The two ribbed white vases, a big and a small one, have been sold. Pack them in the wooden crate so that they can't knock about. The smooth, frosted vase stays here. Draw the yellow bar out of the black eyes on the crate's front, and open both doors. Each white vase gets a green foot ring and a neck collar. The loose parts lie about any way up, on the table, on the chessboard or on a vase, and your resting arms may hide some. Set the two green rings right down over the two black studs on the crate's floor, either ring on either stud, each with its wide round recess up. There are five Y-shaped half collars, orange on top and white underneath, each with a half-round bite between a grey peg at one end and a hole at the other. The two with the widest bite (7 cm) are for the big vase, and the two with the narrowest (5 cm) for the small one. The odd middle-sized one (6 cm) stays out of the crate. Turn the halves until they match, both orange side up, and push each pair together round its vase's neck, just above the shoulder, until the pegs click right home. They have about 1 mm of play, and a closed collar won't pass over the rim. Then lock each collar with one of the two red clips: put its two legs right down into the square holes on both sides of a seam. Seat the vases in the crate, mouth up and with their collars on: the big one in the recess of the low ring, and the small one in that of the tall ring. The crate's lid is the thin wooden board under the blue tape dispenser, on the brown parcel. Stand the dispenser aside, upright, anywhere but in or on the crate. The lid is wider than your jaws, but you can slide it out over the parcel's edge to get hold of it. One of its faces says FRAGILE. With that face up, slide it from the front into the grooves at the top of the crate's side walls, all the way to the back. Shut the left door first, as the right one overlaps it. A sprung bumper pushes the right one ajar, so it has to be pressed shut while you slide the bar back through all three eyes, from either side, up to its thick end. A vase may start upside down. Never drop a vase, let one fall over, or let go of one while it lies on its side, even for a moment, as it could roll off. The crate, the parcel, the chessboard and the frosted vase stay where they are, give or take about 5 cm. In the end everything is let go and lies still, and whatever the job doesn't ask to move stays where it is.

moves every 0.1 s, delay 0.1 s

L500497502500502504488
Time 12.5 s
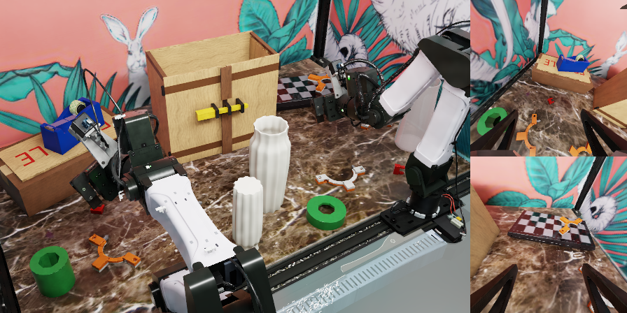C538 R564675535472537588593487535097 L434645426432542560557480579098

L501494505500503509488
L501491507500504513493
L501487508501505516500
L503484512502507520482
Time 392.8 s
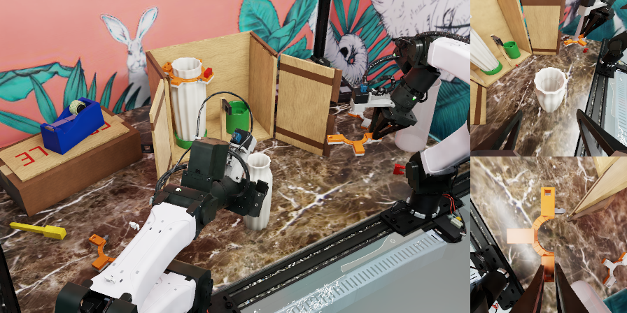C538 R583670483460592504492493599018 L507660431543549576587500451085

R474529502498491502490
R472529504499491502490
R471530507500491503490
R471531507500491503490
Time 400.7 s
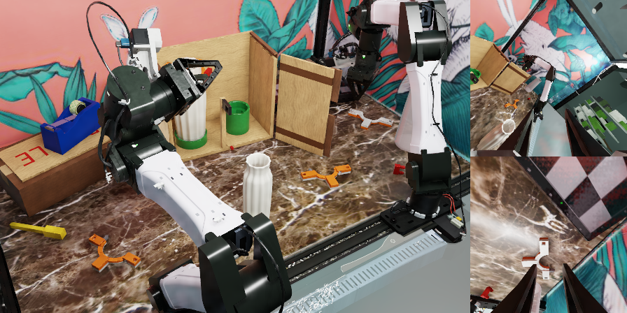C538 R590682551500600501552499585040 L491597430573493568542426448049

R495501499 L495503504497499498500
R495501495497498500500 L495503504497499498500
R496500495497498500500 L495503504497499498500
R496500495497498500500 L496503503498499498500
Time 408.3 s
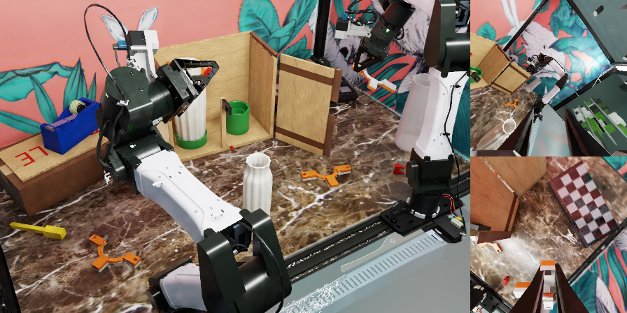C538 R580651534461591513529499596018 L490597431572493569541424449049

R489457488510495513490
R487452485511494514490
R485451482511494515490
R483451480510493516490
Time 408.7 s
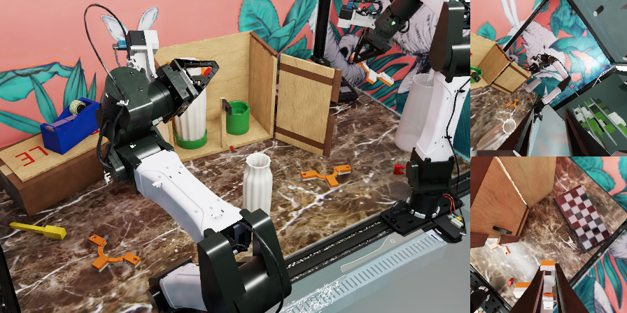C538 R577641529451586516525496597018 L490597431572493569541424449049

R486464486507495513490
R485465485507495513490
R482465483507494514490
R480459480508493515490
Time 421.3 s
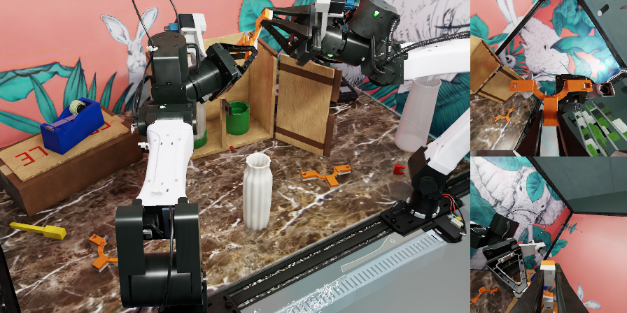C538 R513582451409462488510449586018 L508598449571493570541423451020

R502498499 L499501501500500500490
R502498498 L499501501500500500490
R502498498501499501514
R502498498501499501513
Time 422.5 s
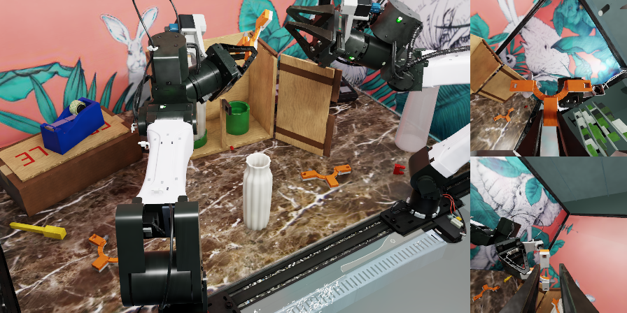C538 R524584453410459489512451587030 L508598450571494570541423451020

R508511500499499496500
R508510500499499497500
R508509500500499497500
R505509500500499497500
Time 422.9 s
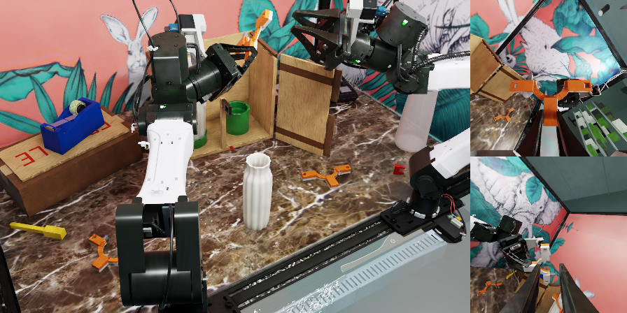C538 R527586453409460489511452587030 L508598450571494570541423451020

R500506498502499498500
R496505494503498499500
R496504495503498499500
R498503496503499500500
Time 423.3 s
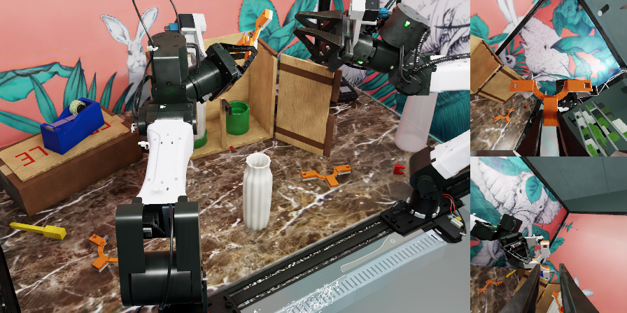C538 R528586454409460490512451587030 L508598450571493570541423451020

R499502496
R500502496
R499502496
R500501496
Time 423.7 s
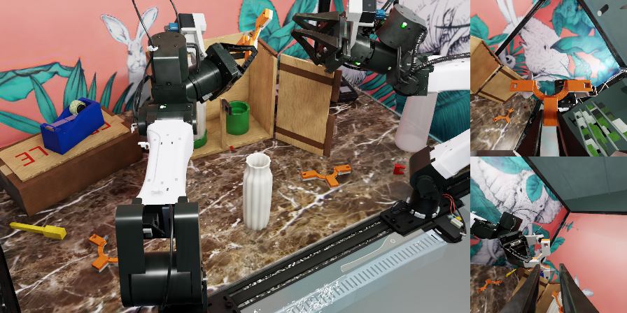C538 R527587454409460489511451586030 L508598450571493570541423451020

R500501496
R500501496
R500501496
R500502496
R500502496
R500502496
R500501496
R501501500498502498512 L501505498499502504490
R502500504494505496512 L502509496498504507490
R503499508490509494507 L503513494496506510490
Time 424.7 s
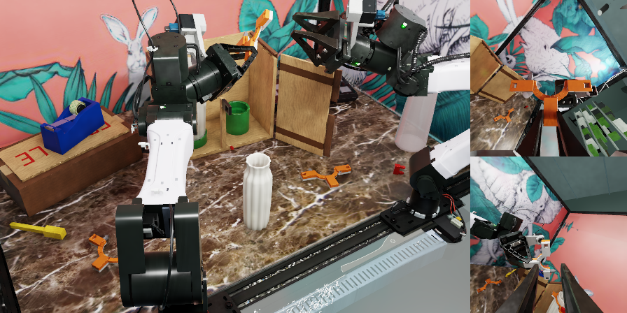C538 R527588454409461490512451586038 L508598449572494569542424451020

R504497512488512493500 L503514492496507512490
R506498512484514492506 L502511492498509516490
R508501511480515491506 L500511492500511520490
R509510511478516490500 L497517492501512522490
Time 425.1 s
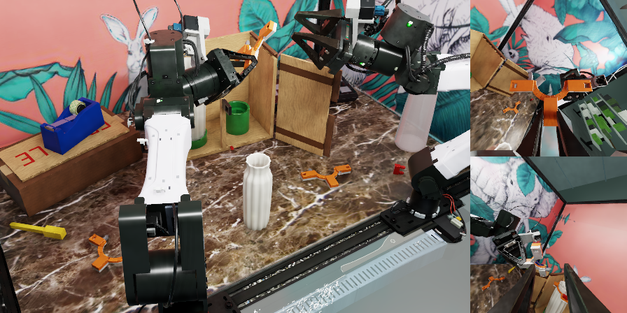C538 R528588454406466502516460590045 L508602448575504566548428450020

R509516515478518489500 L495524489501514523490
R507523518481518489500 L496528487500513520490
R506525518484516489500 L498526487499512516490
R507526516487514491500 L500523486500511513490
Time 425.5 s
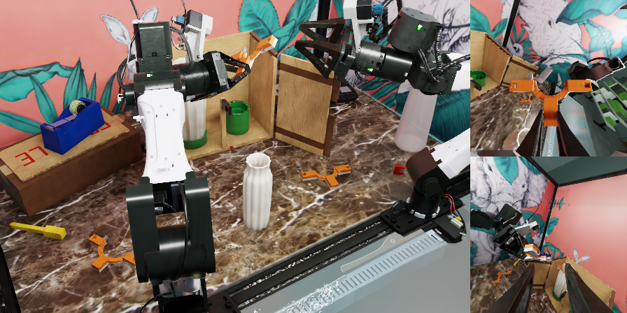C538 R529594455404478519524475594047 L505607448578519560558441444020

R506528512488513491500 L499518486500510511490
R509535510487513490500 L495522486501511512490
R510542511484515489500 L492527485501512514490
R512548513483517488500 L489535483501513517490
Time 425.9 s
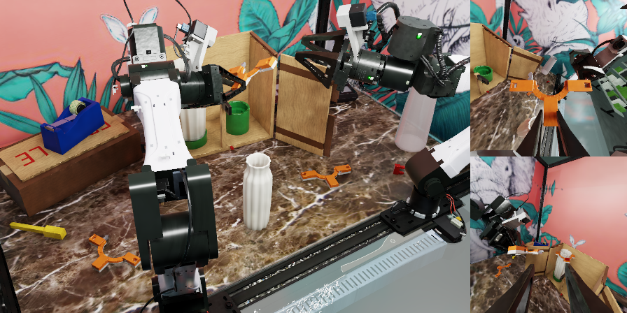C538 R531602457406489531533483593047 L502614446578530555562451439020

R513550514483518488500 L488540481500514519490
R512539513487515491500 L493530482500512515490
R512539512489514491500 L493532481500513514490
R511541510490513491500 L492534480500514514490
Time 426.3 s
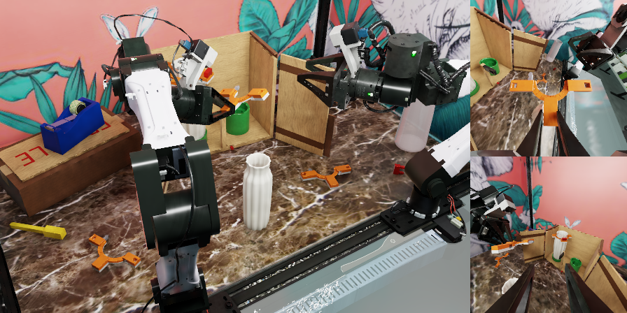C538 R534614459411504545544493589047 L498625443577543548563462432020

R510543507490513490500 L490537481499513513490
R510541507491512491500 L492536482499513512490
R511537507492511492500 L494534481499513510490
R513534508493511493500 L494532481499513509490
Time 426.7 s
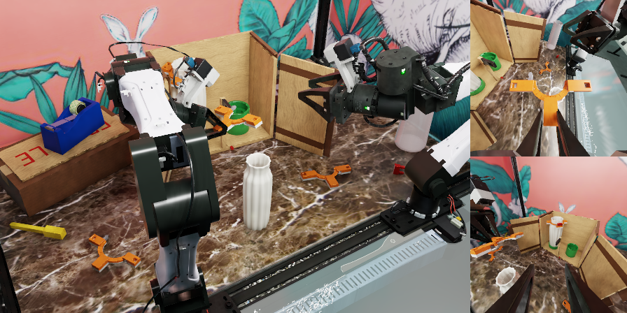C538 R536626461417517553553497585047 L494634440574552542560475424020

R514532507493511493500 L494531482499513509490
R515537506492512492500 L494534481499513510490
R518544506491514491500 L494537480498514511490
R517540507492513492500 L496533481497512509490
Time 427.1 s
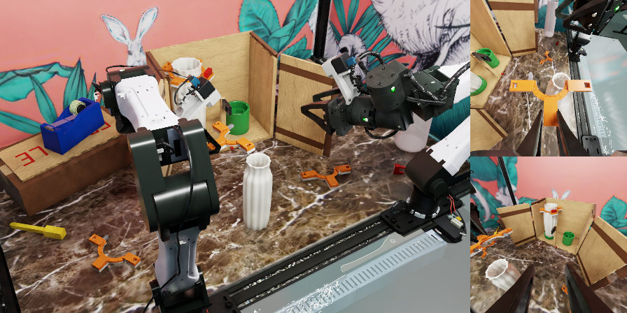C538 R539635462423526558560500580047 L491644437571560536554487417020

R520542507491514492500 L499530485499513509490
R522543508490516492500 L501527488501513509490
R520535506492514494500 L503521491501511507490
R520532505492513494500 L505515492500509505490
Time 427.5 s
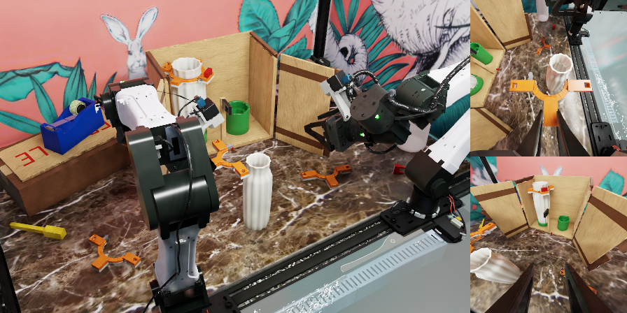C538 R542648462433539563569502572047 L489653435567567531546496411020

R519527504492512495500 L507509493499508503490
R519526503491512496500 L508507493498507501490
R518528501491511494500 L509506492497507501490
R521533500490514493500 L509505491495505499490
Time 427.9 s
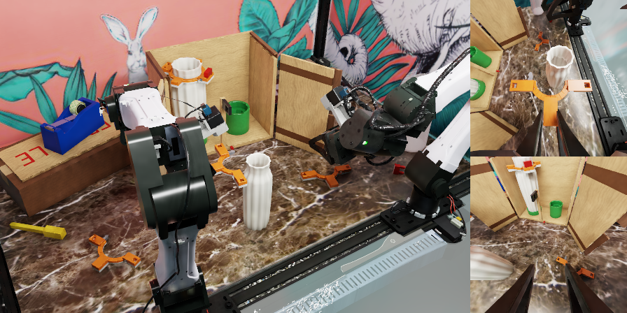C538 R546658462443548567577503563047 L489656435564570530539504408020

R525538500489517493500 L508504491494503498490
R524533500491515493500 L507504490494502497490
R526533500490517495500 L507503490493502497490
R526533500490518495500 L507503490493502497490
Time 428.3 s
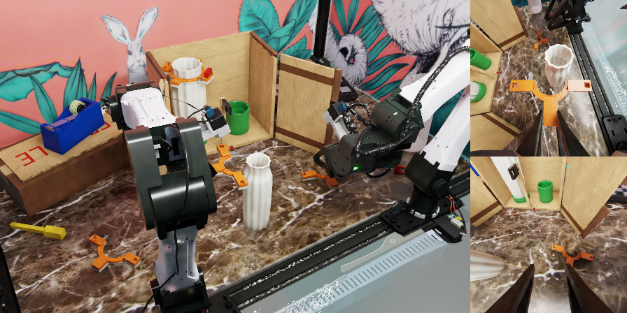C538 R550668461455558568585505552047 L489656436564571530537506407020

R525530501492516494500 L507502490493501496490
R524526502494515494500 L507502490493501496490
R523520503495513495500 L507502490493501496490
R522518504497511494500 L507502490493501496490
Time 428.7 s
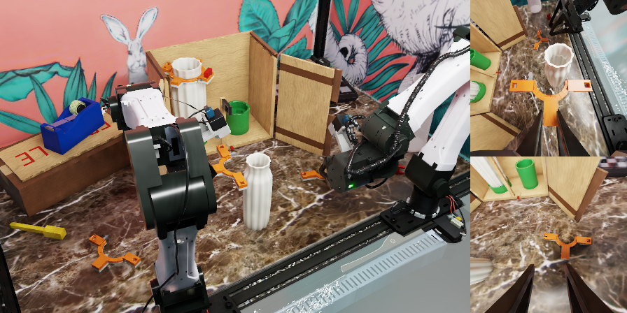C538 R555677460467566568592508537047 L489656435563571530537506407020

R521516504498509493500 L507502490493501496490
R519513505499508493500 L507502490493501496490
R516508505500506493500 L507502490493501496490
R515506506501504493500 L507501491494501496490
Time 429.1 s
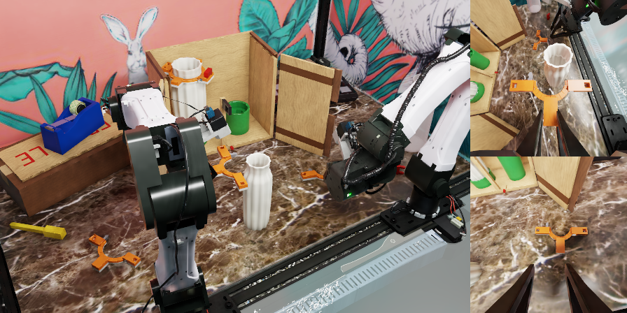C538 R558682460473569567595508529047 L489657435564572528537504407020

R515506506502503493500 L505500494496501497490
R516507507503503492500 L503499497
R516508507503503492500 L502498499
R514506506502503492500 L502498499
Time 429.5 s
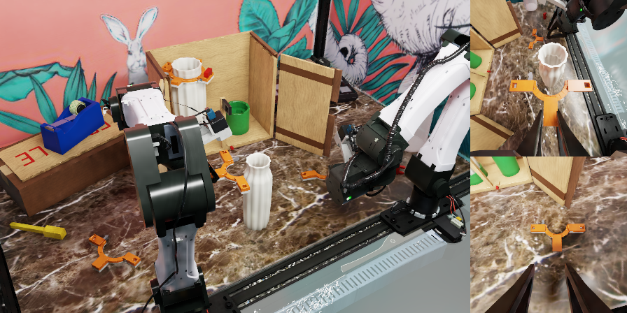C538 R559684460476570567596507527047 L490657433565572525536499407020

R512503506502502493500 L502498500
R511501505502501494500 L502498500
R510500506503501495500 L502497500
R510499506503501495500 L502497500
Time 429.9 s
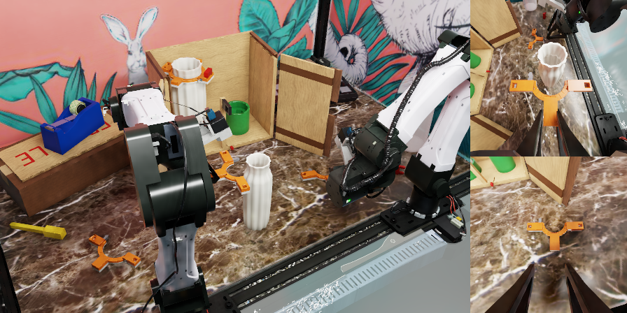C538 R560686460478571567597505526047 L490657433565572524536499407020

R510499506503501495500 L502497500
R510499506503501494500 L502498500
R510499506503501494500 L502498500
R510499506503500494500 L502498500
R510499506503500494500 L502498500
R510499506503501494500 L502498500
R510499506503501494500 L501498500
R510499506503501494500 L501498500
R510498506503500494500 L501498500
R510498506503500495500
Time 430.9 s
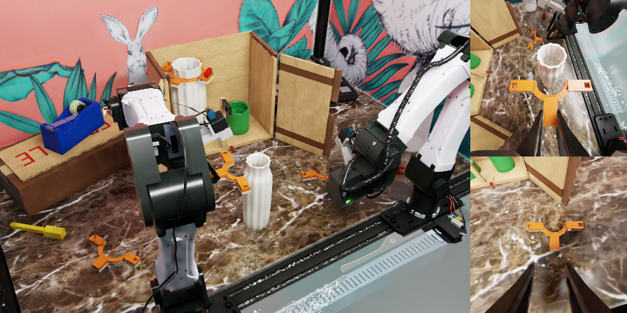C538 R560686460479571567597505525047 L491657433566571524536499407020

R510498506503500495500
R510498506503501495500
R510498506503501495500
R509498506503501495500
R509498506503500495500
R509498506503500494500
R510498506503500494500
R510498506503500495500
R510498506503500494500
R510498506503500494500
R509498506503500495500
R509498506503500495500
R509498506503500495500
R510498506503500494500
R510498506503500494500
R510498506503500494500
R509498506503500495500
R509498506503500495500
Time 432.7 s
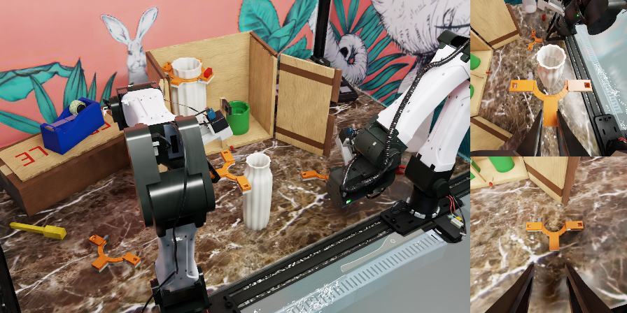C538 R561686460479571567597505525047 L491657433566571524536499407020

R508498505503500495500
R507498504502500496500
R506498504502500496500
R506498504502500497500
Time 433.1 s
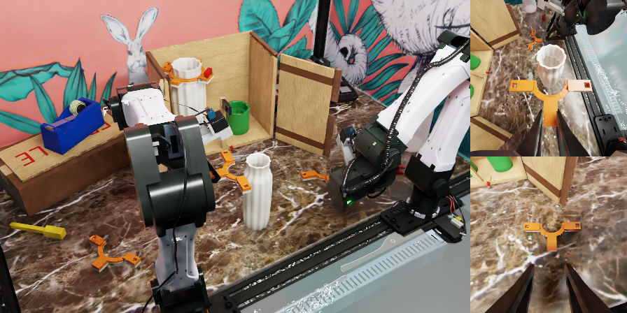C538 R561686461480571567597504525047 L491657433566571524536499407020

R505498504502500497500
R501503509503498496500
R496508514504495495500
R495511518504496496500
R492510517505496498500
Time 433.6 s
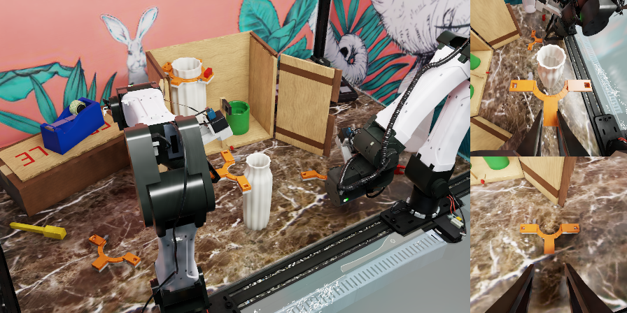C538 R562689464483571568597500525047 L491657433566571524536499407020

R492508516505496500500
R493507515505497500500
R494504511504498500500
R494502509504498500500
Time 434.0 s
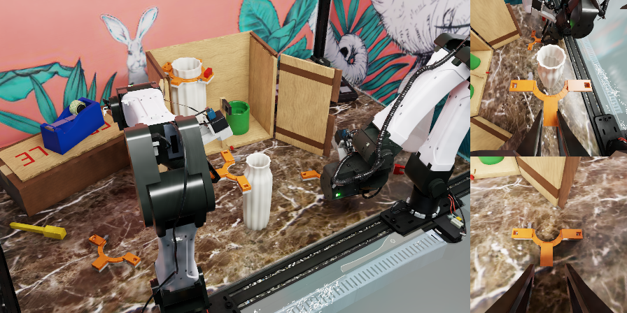C538 R561692468483571569597499526047 L491657433566571524536499407020

R494502509504498500500
R497502510504498499500
R497502509504499499500
R498502508504499499500
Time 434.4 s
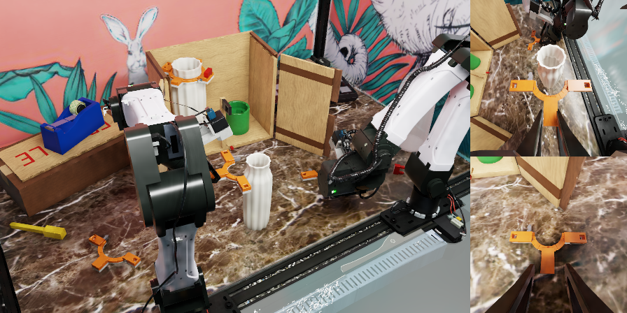C538 R561694470482571569596499526047 L491657433566571524536499407020

R499502508504500499500
R500502505502501501500
R499502502499502502500
R498501501
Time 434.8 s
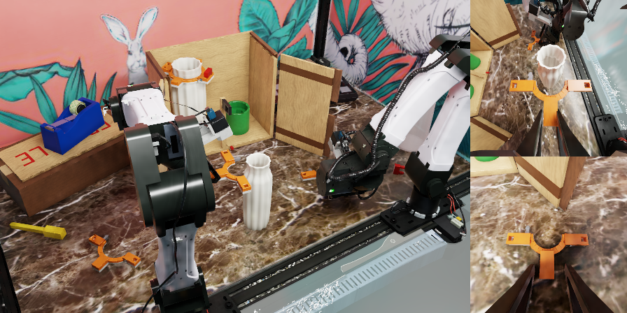C538 R560695471483570569597498526047 L491657433566571524536499407020

hold
hold
hold
hold
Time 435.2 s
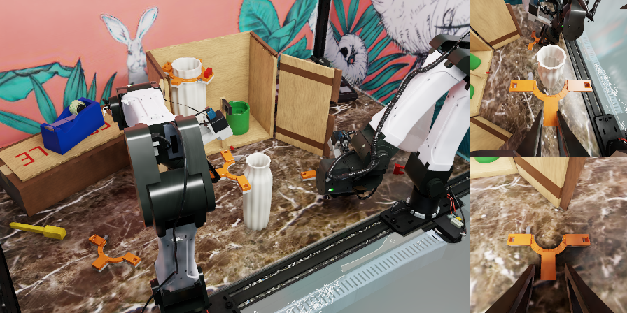C538 R560695471482571569597500525047 L491657433566571524536499407020

hold
R502501501501500499461
R504500501501500498461
R505492501501500497480
R506484501501500496490
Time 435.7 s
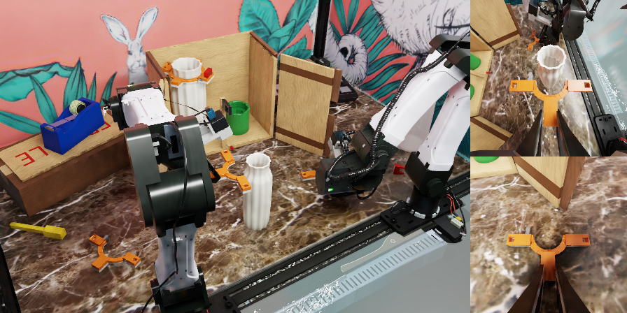C538 R560695471483571569597500525019 L491657433566571524536499407020

R504473501501500497490
R499464500501500500490
R496464500500500502490
R497468500500500502490
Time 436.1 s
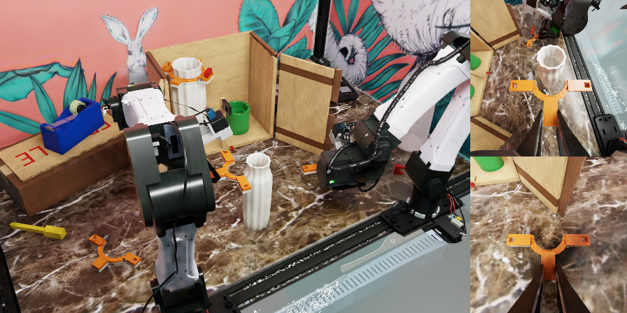C538 R560689471483571568597500525019 L491657433566571524536499407020

R501483500
R503494501
R503501501
R502501501
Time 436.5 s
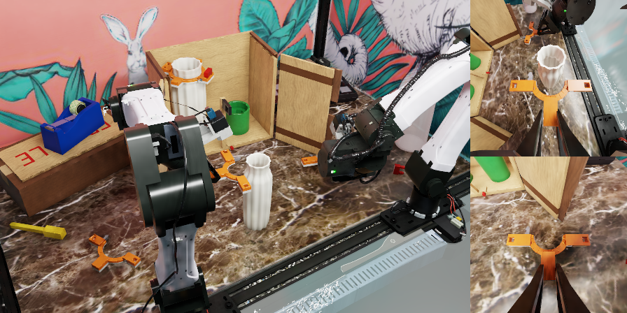C538 R560684471482571568597501525019 L491657433566571524536499407020

R502501501
hold
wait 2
R497496500501496499490
R495493500500492498490
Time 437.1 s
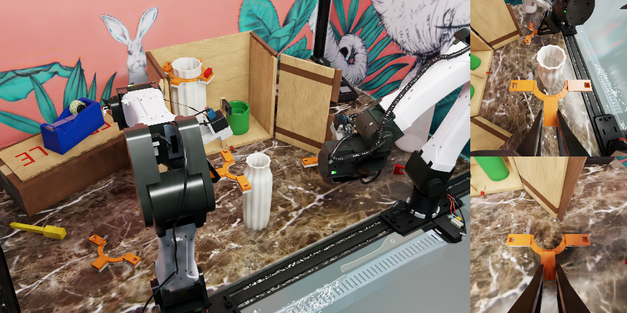C538 R560684471482571568597500525019 L491657433566571524536499407020

R492490500499488497490
R491488499499486497490
R492492497498484496490
R494496495498484495490
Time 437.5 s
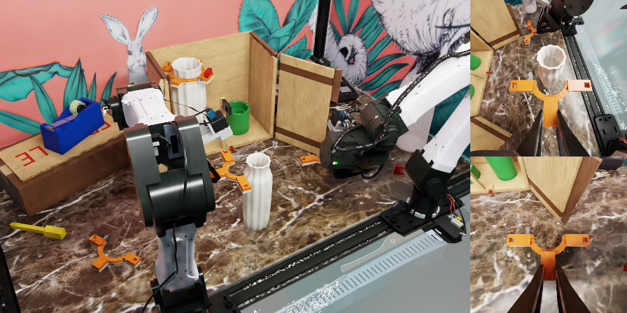C538 R559682471477572566594499534020 L491657433566571524536499407020

R495498495497484494490
R497500494497484494490
R495499491495480493490
R493499487494476493490
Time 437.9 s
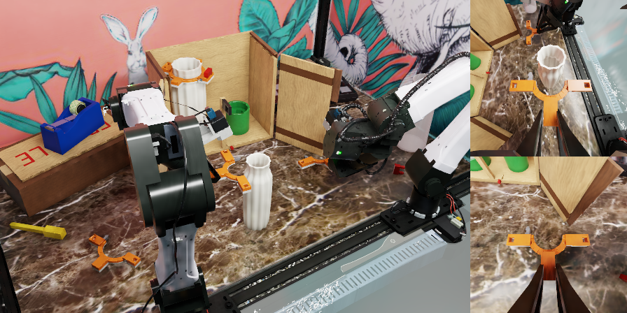C538 R559681470473575560588495546020 L491657433566571524536499407020

R489497483493472494490
R487496480492470495490
R483491479493469497490
R479487478493468499490
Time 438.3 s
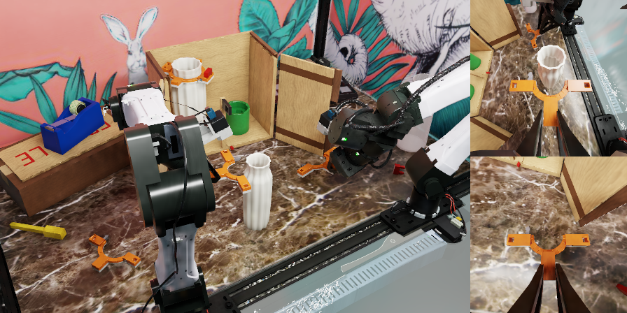C538 R557681467466581548575493565020 L491657433566571524536499407020

R477484477494467501490
R476481477494467503490
R474477476495467505490
R473475476496467507490
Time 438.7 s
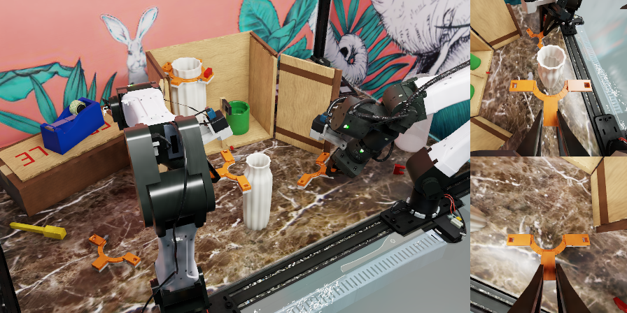C538 R555680462459586532554495584020 L491657433566571524536499407020

R473473477497466508490
R473471478497466510490
R473468478498467512490
R472466478498466513490
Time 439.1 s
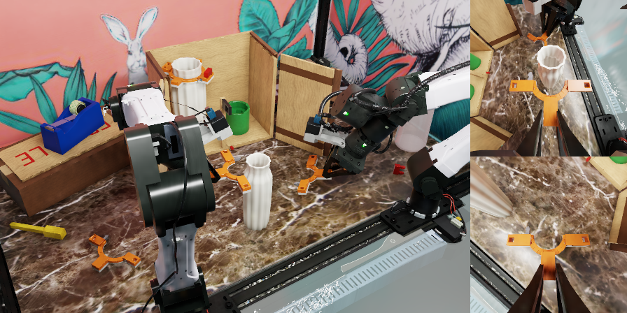C538 R552677458452586516529498596020 L491657433566571524536499407020

R471466478499467514490
R471466479499467514490
R470464480500468515490
R471462481500470517490
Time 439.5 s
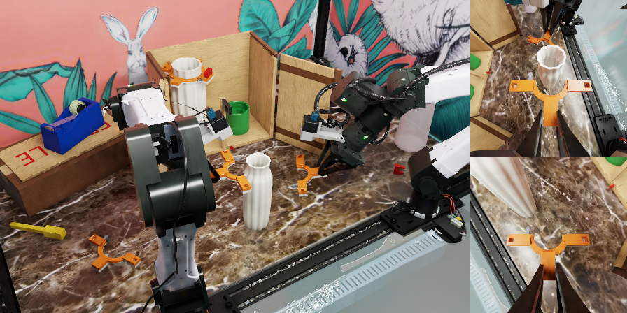C538 R547672454446584501503501600020 L491657433566571524536499407020

R470460483500472518490
R471459484500474519490
R475465486500480516490
R477468488500484515490
